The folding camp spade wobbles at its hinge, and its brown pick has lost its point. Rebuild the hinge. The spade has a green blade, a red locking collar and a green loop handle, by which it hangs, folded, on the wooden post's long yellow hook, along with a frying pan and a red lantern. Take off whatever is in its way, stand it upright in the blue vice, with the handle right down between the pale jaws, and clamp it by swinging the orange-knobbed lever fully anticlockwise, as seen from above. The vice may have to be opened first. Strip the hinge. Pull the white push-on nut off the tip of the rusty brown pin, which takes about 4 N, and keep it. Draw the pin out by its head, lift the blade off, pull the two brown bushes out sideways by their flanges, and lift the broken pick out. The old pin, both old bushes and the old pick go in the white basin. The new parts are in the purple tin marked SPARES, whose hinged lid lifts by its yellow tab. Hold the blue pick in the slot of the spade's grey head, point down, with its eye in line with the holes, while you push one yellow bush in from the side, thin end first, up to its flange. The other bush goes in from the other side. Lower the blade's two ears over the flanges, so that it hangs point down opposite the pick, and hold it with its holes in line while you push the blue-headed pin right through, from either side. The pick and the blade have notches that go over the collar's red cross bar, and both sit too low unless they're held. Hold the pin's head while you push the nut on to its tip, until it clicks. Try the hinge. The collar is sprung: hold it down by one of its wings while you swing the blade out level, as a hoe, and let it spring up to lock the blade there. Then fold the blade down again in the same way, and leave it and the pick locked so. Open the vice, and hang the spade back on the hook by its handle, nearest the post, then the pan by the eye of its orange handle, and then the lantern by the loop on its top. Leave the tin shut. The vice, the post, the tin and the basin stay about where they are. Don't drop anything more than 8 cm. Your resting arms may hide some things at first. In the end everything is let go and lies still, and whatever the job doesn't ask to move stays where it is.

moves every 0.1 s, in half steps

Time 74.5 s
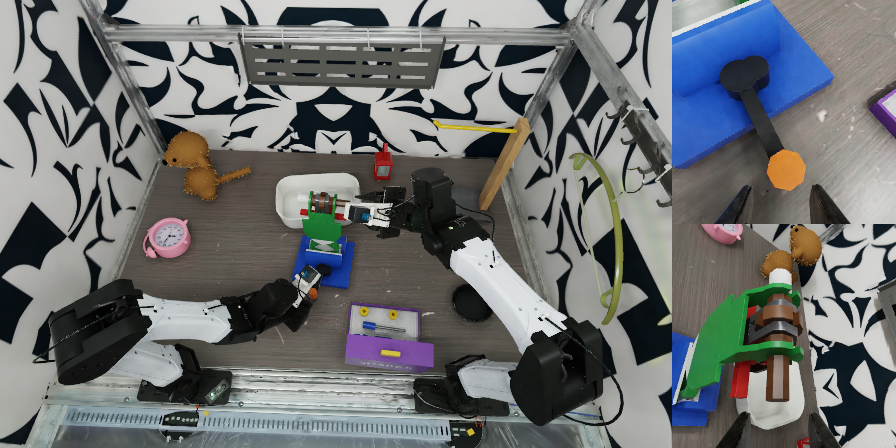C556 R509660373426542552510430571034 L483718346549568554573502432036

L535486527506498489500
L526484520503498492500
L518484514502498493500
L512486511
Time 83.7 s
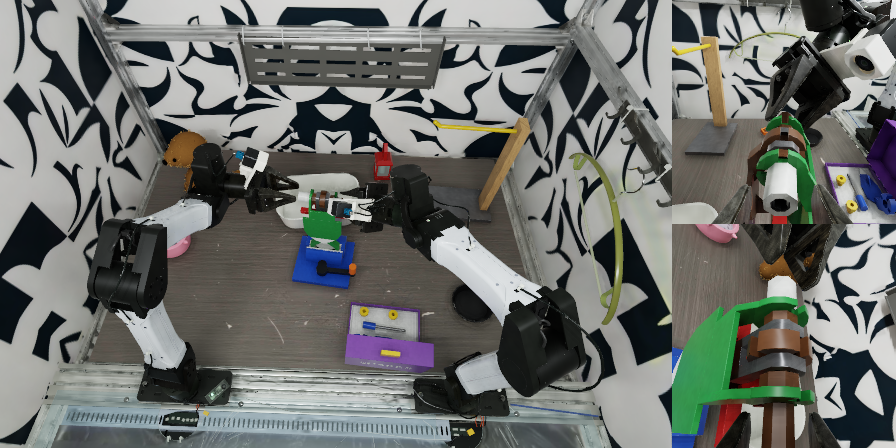C556 R501665380426542552510430571034 L478660382599500486486500401038

L537526499496506501500
L522522504
L515520508
L511520509
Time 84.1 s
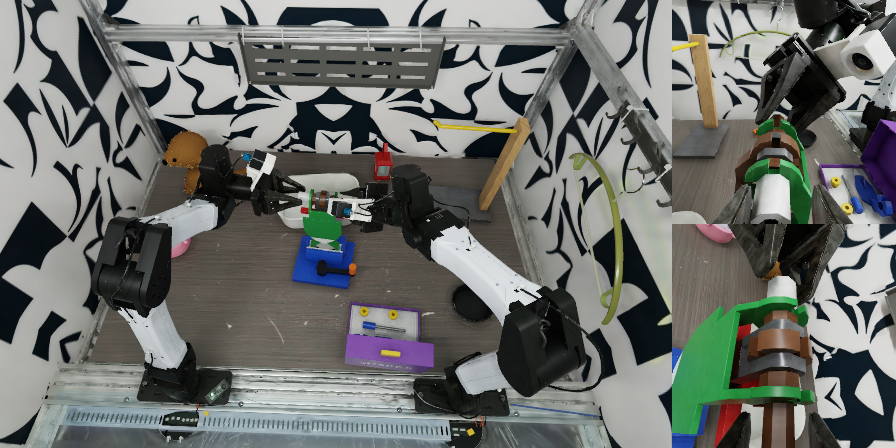C556 R501665380426542552510430571034 L481661380599500484484499401038

L511520509
L511518509
L511520509
L508518509
L505512506
L501504504
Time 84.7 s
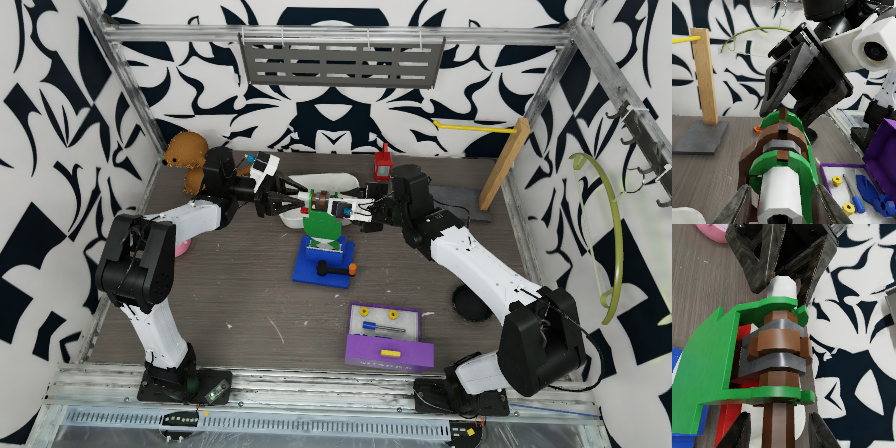C556 R501665380426542552510430571034 L482663381599500484484497401038

hold
hold
hold
L500500500500502500462
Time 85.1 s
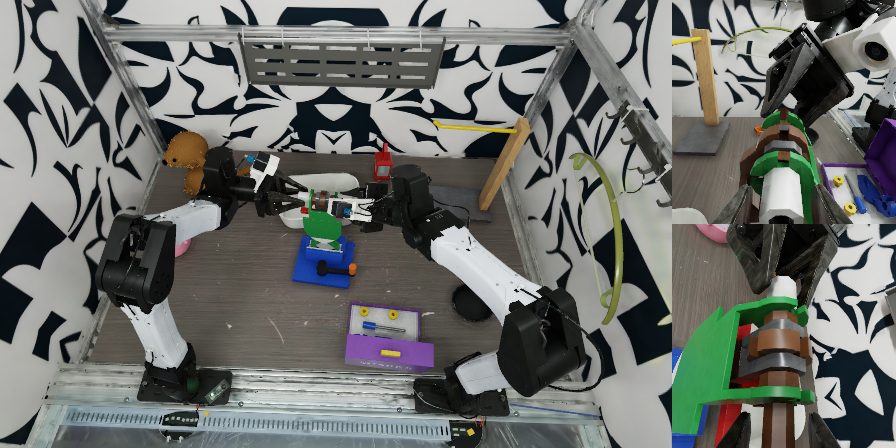C556 R501665380426542552510430571034 L482663382599500484484498401029

L501500499500502500462
L500500500500502500480
L500500500500500500480
L500500500499500501480
L487498501
